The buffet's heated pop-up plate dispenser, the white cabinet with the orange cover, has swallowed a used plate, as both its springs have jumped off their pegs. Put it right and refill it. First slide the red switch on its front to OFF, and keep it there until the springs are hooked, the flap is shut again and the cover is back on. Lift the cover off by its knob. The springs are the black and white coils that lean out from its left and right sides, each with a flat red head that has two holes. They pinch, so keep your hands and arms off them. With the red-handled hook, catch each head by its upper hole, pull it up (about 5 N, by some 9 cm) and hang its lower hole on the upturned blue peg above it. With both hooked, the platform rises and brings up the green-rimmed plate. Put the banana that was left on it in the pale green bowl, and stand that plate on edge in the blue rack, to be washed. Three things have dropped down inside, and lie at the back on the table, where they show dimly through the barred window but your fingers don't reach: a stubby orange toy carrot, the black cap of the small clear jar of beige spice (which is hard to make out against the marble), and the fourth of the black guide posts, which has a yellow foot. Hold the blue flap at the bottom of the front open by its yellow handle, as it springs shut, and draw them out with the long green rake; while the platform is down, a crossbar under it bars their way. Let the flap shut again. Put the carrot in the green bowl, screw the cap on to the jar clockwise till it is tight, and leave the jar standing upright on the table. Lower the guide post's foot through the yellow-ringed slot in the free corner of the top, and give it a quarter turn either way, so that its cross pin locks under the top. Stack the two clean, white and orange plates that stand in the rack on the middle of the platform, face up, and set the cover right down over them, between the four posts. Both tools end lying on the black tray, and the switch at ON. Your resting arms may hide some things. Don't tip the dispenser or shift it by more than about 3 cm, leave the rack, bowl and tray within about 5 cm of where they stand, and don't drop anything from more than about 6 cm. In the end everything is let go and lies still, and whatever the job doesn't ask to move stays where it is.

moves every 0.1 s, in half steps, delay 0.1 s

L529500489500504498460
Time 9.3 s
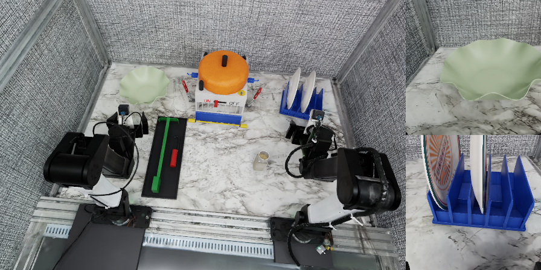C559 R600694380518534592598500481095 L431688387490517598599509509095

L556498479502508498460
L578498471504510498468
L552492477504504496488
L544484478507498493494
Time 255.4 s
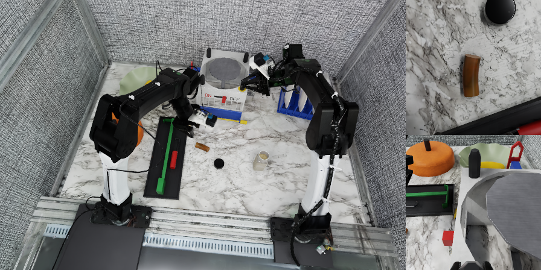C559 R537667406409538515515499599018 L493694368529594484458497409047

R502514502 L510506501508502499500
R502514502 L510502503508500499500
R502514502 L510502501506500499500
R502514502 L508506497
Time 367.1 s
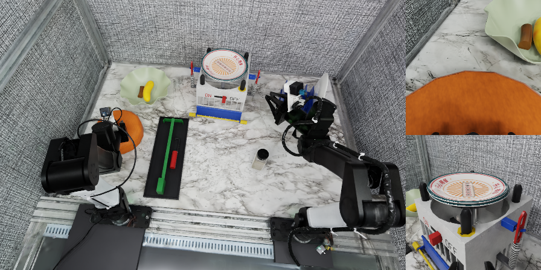C559 R557658386439504579579502561020 L413701384481542589598501521050

R501480494510498501500
R501486494510498499500
R501488494510498499500
R501490494508498499500
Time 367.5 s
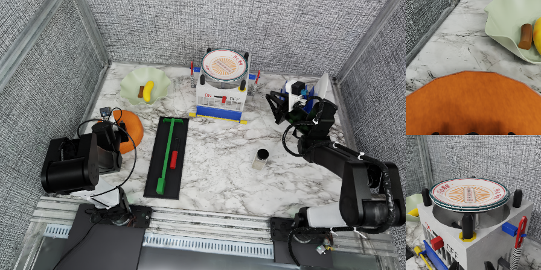C559 R557657385438501579579501562020 L413701384481542589598501521050

R500492496
R500496498
hold
hold
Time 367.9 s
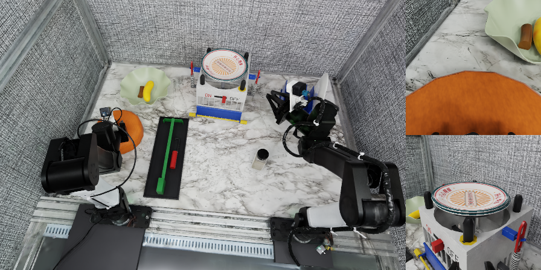C559 R557656385438499578578500562020 L413701384481542589598501521050

hold
hold
L500500500500500500460
L500500500500500500460
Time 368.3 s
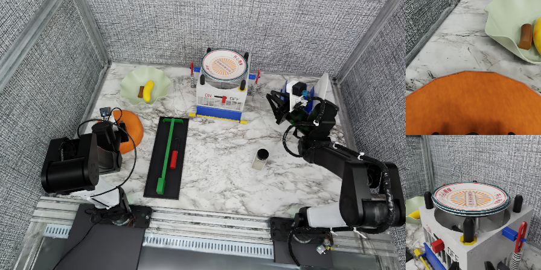C559 R557656385438499578578500562020 L413701384481542589598501521030

L500500500500500500470
L500500500500500500480
L500500500500500500480
L500500500500500500480
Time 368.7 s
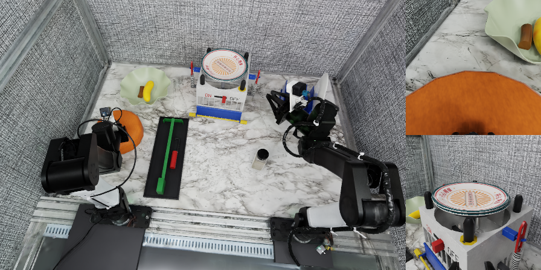C559 R557656385438499578578500562020 L413701384481542589598501521021

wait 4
L500462498
L500422498
L511388507502504500490
L522380518500506500490
L546410524488512499490
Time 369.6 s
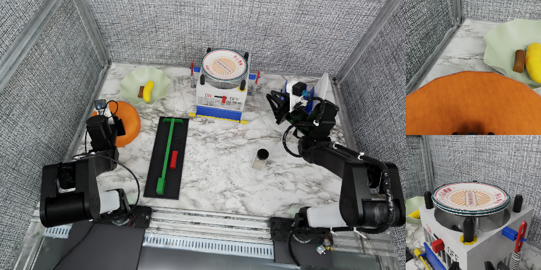C559 R557656385438499578578500562020 L413681386481533593598501520021

L565436528480516498490
L575438533480518498490
L574428535484516497490
L576420539488516499490
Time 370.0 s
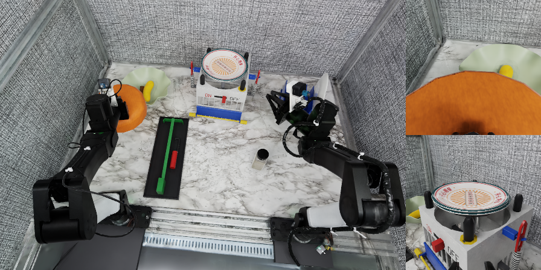C559 R557656385438500578578500562020 L426667393492537593600501508021

L578422541488514499490
L584432543488514499490
L588434542488514499490
L582446537490512501490
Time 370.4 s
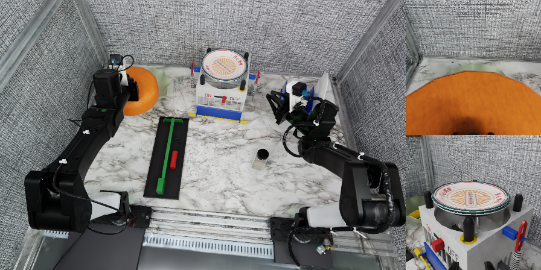C559 R557656385438500578578500562020 L440652401503539592600501497021

L573456531492510501490
L565464528494508501490
L567470530494508501490
L573468531496508500490
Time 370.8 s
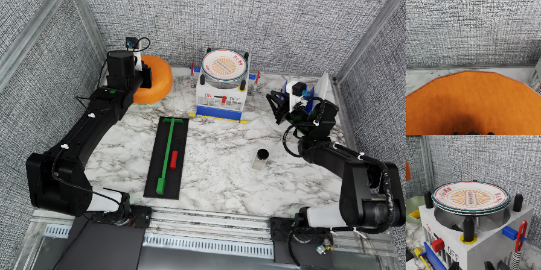C559 R557656385438500578578500562020 L452645406510541591599502489021

L577468531498510500490
L581472529498510500490
L581478529498508500490
L583480531500508500490
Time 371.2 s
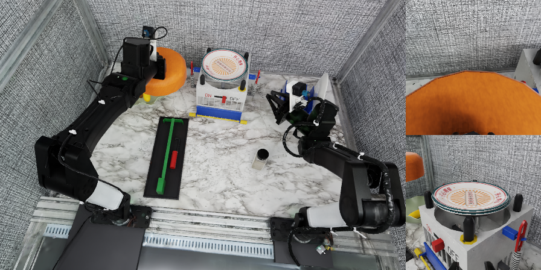C559 R557656385438500578578500562020 L466641411516542589598502481021

L583488531500508498490
L583490529500508498490
L585490528500508500490
L560490519
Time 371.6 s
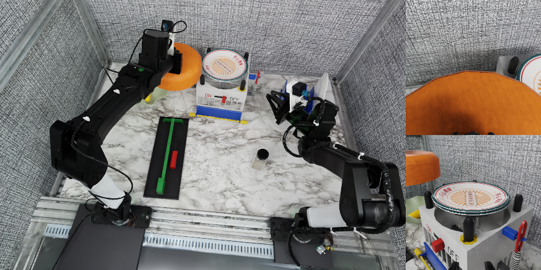C559 R557656385438499578578500562020 L480640416522543588597502475021

L560490519500506500490
L564492520500506498490
L581492529502508498490
L593496528500510500490
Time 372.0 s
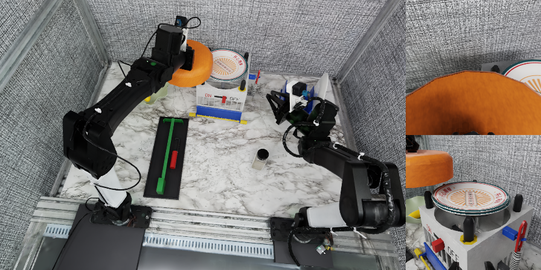C559 R557656385438499578578500562020 L490639420527542587595502470021

L595498525498510500490
L591494526500510500490
L587488526500510500490
L585486526500510500490
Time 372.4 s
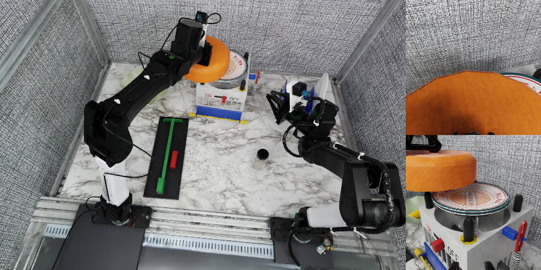C559 R557656385438499578578500562020 L505638424533542585593502463021

L583486527498510500490
L560496515496508502490
L553510511494508503490
L549520508494508505490
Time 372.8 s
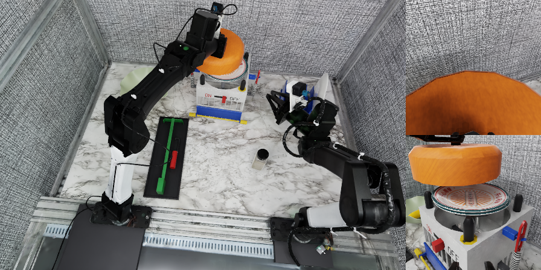C559 R557656385438499578578500562020 L515635429536541584591501460021

L551518511496508502490
L549522508496508502490
L536528503496508502490
L524528498496506502490
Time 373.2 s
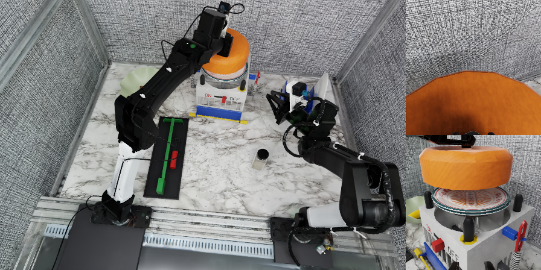C559 R557656385438499578578500562020 L520637431538542583591501458021

L516526497
L516530497
L516526497
L516512497
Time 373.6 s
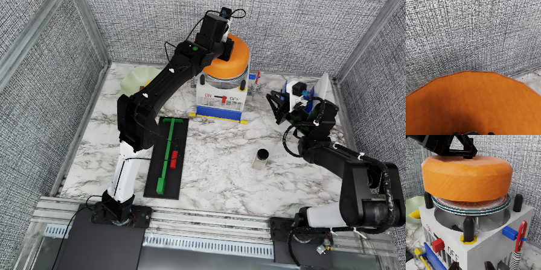C559 R557656385438499578578500562020 L520643431537546581590502457021

L514496497508504495490
L514482495508504495490
L511480491506504497490
L509480489
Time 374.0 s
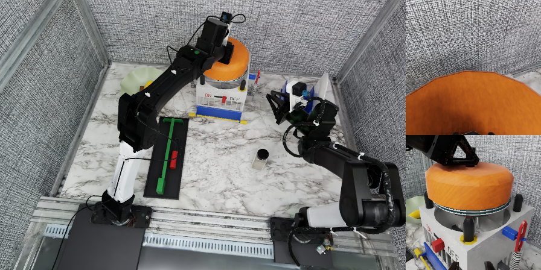C559 R557656385438499578578500562020 L521645432537545581590502457021

L509480489
L509480489
L509480489
L507480491
L503482494
L498484498
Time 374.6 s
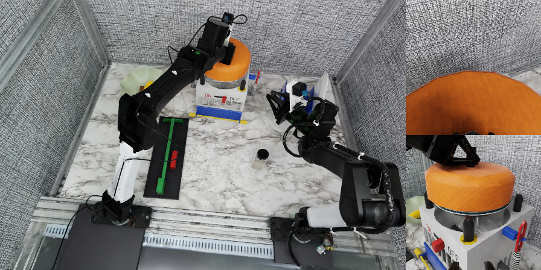C559 R557656385438499578578500562020 L523645430539545581590502455021

L496488502
L498494504
L498500504
hold
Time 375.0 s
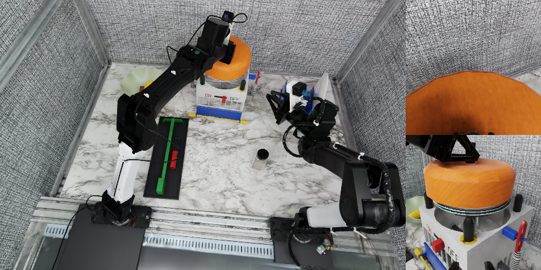C559 R557656385438499578578500562020 L523643430540543581589502455021

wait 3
L502510502
L502518502
L502524502
L500528502
L500516502
L500510500
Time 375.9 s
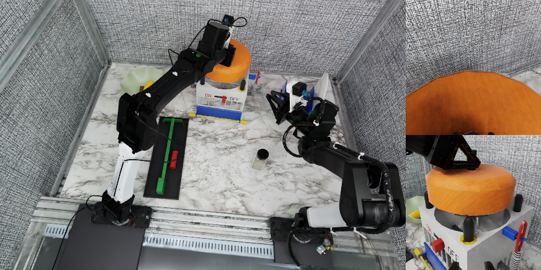C559 R557656385438499578578500562020 L523647431540543581589502455021

L500516498
L500516498
L498504498
L498496498
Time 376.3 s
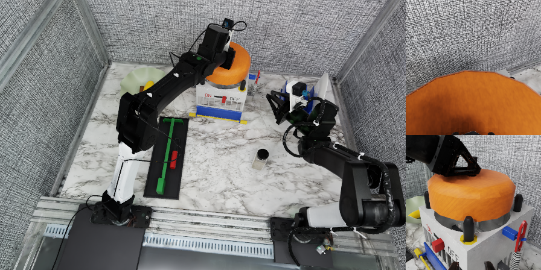C559 R557656385438499578578500562020 L523651431539544581589502455021

L498490498
L498490498
L498492496
L498494496
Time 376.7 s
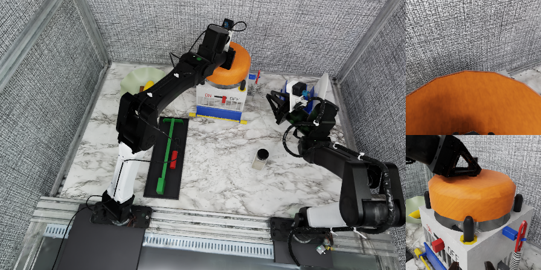C559 R557656385438499578578500562020 L523650431540543581589502455021

L498494496
hold
hold
L500504500
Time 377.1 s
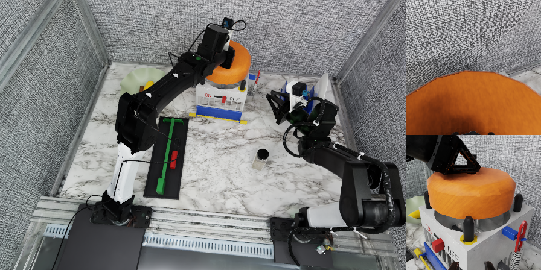C559 R557656385438499578578500562020 L523649431540543581589502455021

L500506500
L500504500
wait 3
L500512502
L502520502
L502528502
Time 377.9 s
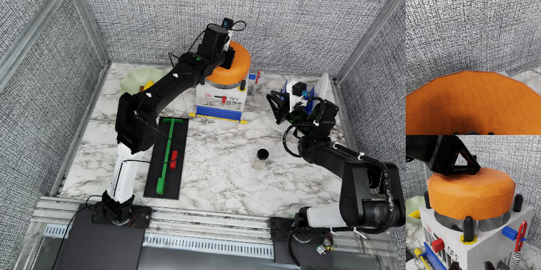C559 R557656385438499578578500562020 L523650431540543581589502455021

L502526502
L500520502
L500514502
L500512502
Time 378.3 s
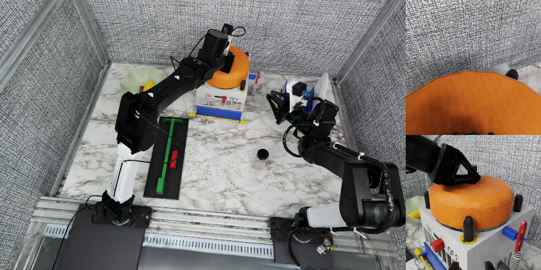C559 R557656385438499578578500562020 L523655431540544580589502455021

L500510502
L498508502
L498506502
L498506502
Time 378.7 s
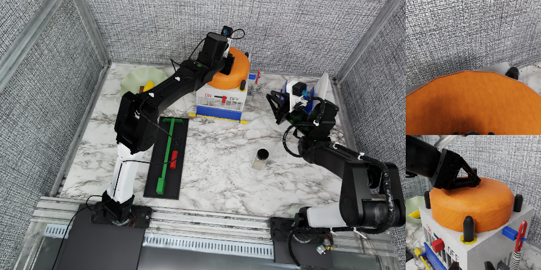C559 R557656385438499578578500562020 L523656431540543581589502455021

L500506500
L500506500
L498506500
L498506500
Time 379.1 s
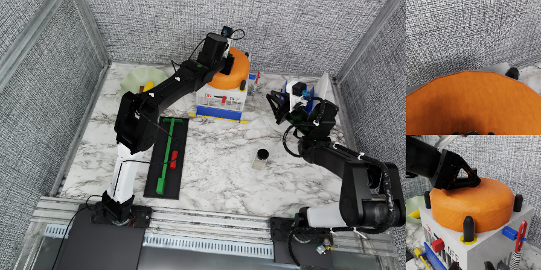C559 R557656385438499578578500562020 L523656431540543581589502455021

L498506500
L498504500
L498504500
L498504500
L498504500
L498504500
L498504500
R476516500496512498524 L498504500498498500530
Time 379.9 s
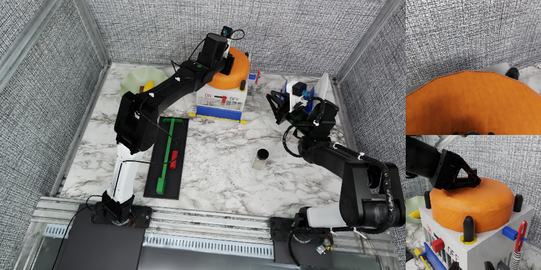C559 R557656385438499578578500562020 L523656431540543581589502455021

R452532500492524499524 L498504500498498500530
R442542499492528499512 L498504500498498500523
R446548505490538497500 L502504500
R459548516490548497500 L502504500
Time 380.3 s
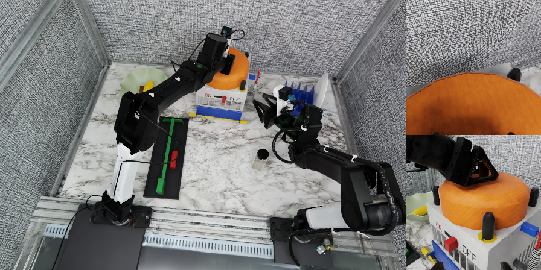C559 R546661383442504581581501558044 L523656431539543581590502456049

R468544519492548497500 L502504500
R465554517490550497500 L495482484
R468558519488554497500 L487460467
R469550517490550499500 L484448457
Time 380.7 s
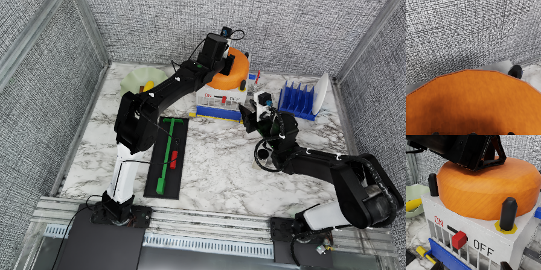C559 R535670382457511590590500543044 L522656430539544581590502456049

R466542519492552501500 L469440445
R464534521494554505500 L458446440
R465530517496550504500 L455466442
R465534515494548505500 L447488449502500500500
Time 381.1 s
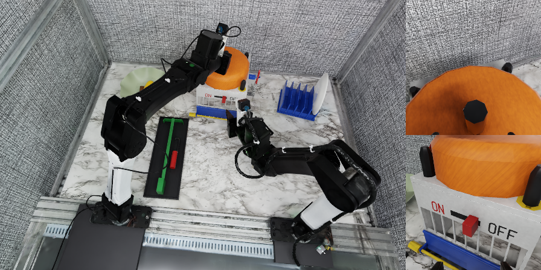C559 R524677383474517595596498527044 L516646421540543581589502455049

R472536519494548505500 L439506451
R468544521492546503500 L433518452
R479540512492536501500 L451502472506500495500
R500536524494528499500 L450490476509500493500
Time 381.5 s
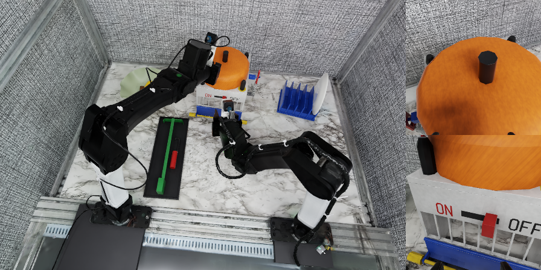C559 R517681385490518598599500510044 L506650411537546580590502457049

R514526539496520500500 L447490471511502493500
R511524553496516500500 L436500460510504495500
R510522545496512500500 L453492472510504495500
R508520539496508500500 L455486474512504495500
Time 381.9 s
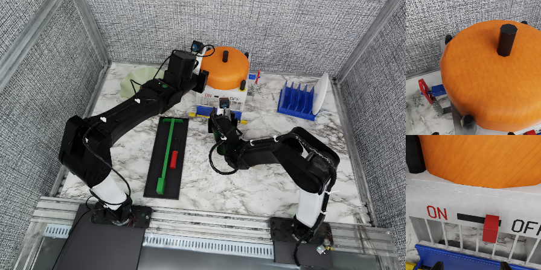C559 R518683391497519598600500503044 L496651404537544582591501458049

R505520534 L453492470512506495500
R504522540 L440508457508506497500
R501522532 L453500470508504497500
R495522529 L457494470510506497500
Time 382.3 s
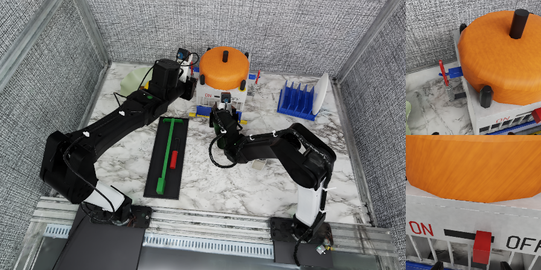C559 R520683396500519598600500500044 L487652397537542583591501459049

R488520527 L455500466510506497500
R487518533 L440512457506506499500
R490520527 L455504468506506499500
R482522520 L457500468508506499500
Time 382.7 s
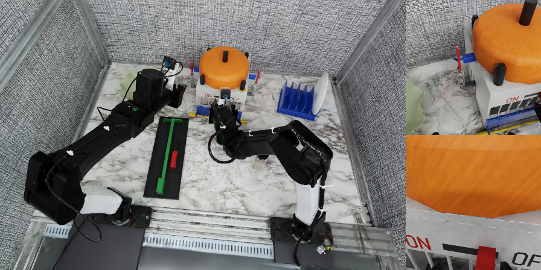C559 R519682400499519598600501500044 L477652391537539584592500460049

R471524513 L455510464506508501500
R461524512 L442522455504506502500
R468524507 L457512466504506502500
R462522503 L461514463502508502500
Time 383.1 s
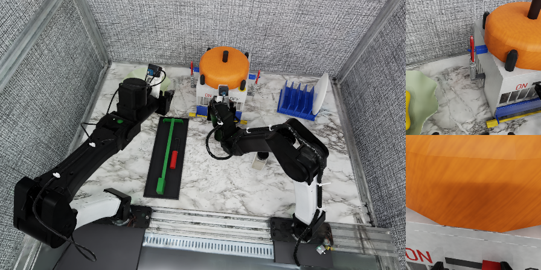C559 R517682403501519598600501499044 L468653384536536586592500461049

R454522504 L456522460500510504500
R448522505 L443534453498508504500
R454522504 L458530460498510504500
R468522501 L473526464496512502500
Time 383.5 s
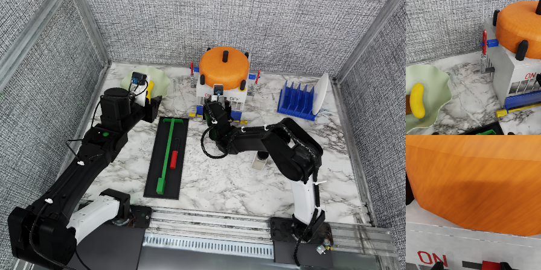C559 R513683403502519598600499498044 L458653378535533587593501462049

R476522500 L481528470496512502500
R478522500 L479530472494510503500
R478522500 L484526473496510504500
R478522500 L488522479496510504500
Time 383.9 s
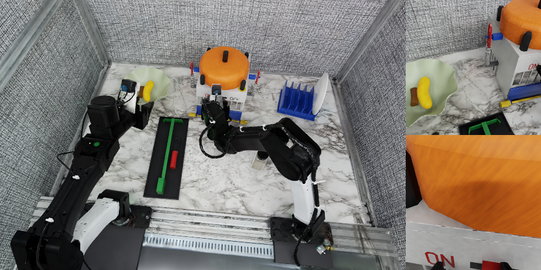C559 R512683403502519598600499498044 L453654374536533587592500462049

R478522500 L492522483496510502500
R482520500 L493524487494510503500
R490518499 L495522486494510503500
R494512499 L495522486496510502500
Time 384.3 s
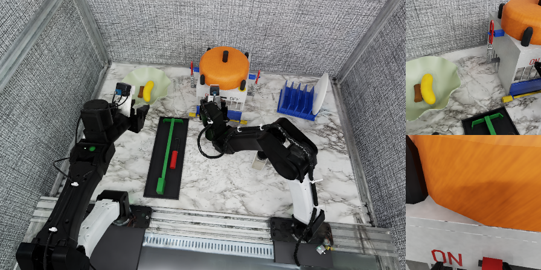C559 R511684404502519598600500498044 L450655371537533587592500461049

R494508497 L495522486496510502500
R494506499 L499520490496508502500
R494504499 L503518494496508502500
R494506499 L508516497496508502500
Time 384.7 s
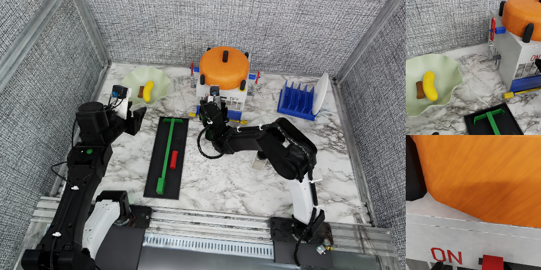C559 R511685404502520598600500498044 L448655370537533587592501460049

R494504499 L506516497496508502500
R494504499 L506516499496506500500
R496504498 L506514499498506500500
R496504498 L504512500
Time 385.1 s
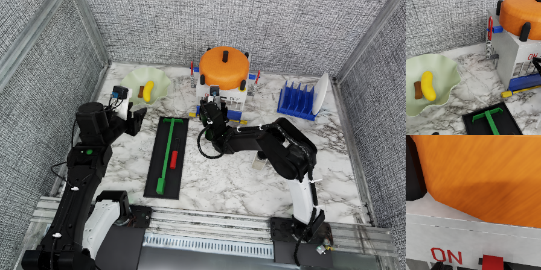C559 R511685404502520598600500498044 L449656369539534586591500459049

R496504498 L502506500
R496504498
R496504498
R496504498
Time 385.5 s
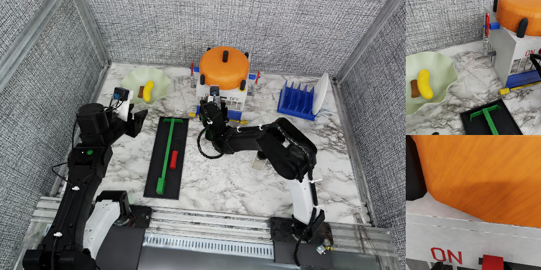C559 R511685404502520598600500498044 L449657369540534585590500457049

R496504498
R496504498
R496504498
R496504498
R496502498 L498496502
R496504498
R496502498
R496502498
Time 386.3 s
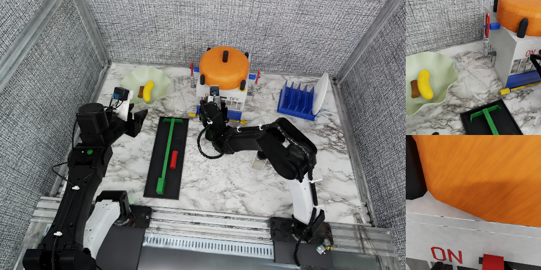C559 R511685404502520598600500498044 L449657369540534585591500457049

R496502498
R496502498
hold
R503496472500498500506
R513488443498496500506
R521482420
R554442431505502506500
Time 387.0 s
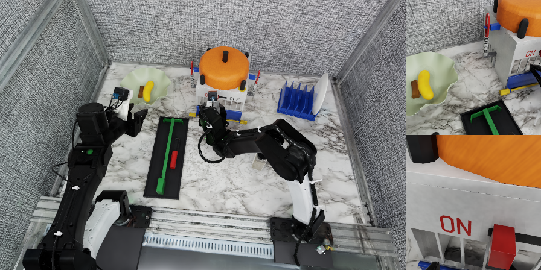C559 R507694395493529595599495509050 L449657369540534585591501457049

R591398462513512513500
R598394495517522514500
R611402502517524512500
R593428506515524509500
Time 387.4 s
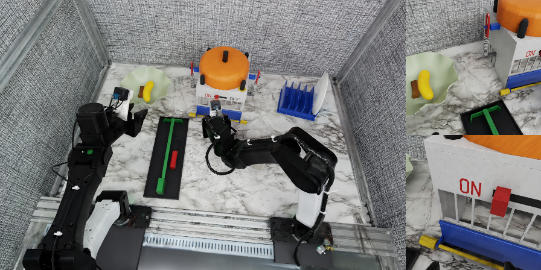C559 R511686387485529595599498516050 L449657369540534585591501457049

R610434494512522505500
R618422491514522505500
R631414484514520505500
R610416494514522505500
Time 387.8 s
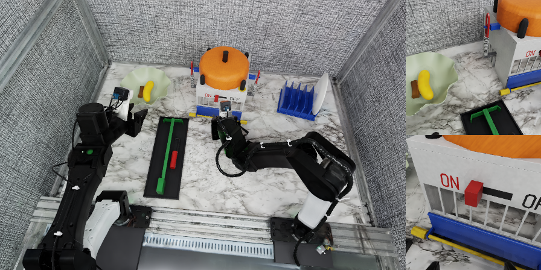C559 R521684382483532593598499518050 L449657369540534585591501457049

R608420494514520503500
R611432488512518501500
R631436478510518497500
R611438488512520499500
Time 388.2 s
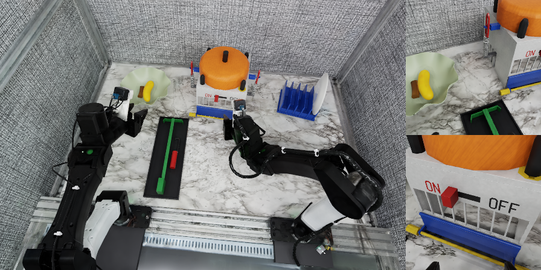C559 R531679378480532593598501521050 L449657369540534585591501457049

R607436486512518499500
R611444482510516497500
R628446474508516495500
R607446482512518497500
